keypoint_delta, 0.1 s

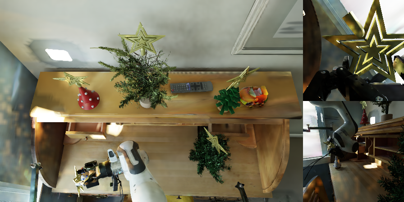R -403 1121 124, -95 -5 -30, 27 -57 -78, 70. Camera 1413, -4 91 42, 100 4 0

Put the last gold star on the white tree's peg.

R479507534511479461491523526
